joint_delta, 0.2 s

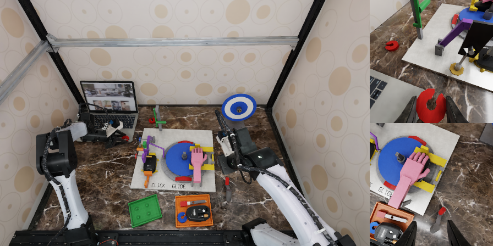R joints 22 61 61 -59 1 -1, 242 -211 201, 46 19 -87, 37 -93 0, 42. L joints 11 125 86 -40 56 78, 452 253 67, 27 -79 -55, -95 -31 -2, 40. Camera -135 -54 879, 65 0 -76, -1 -100 0

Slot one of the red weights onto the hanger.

L461478463511545497495
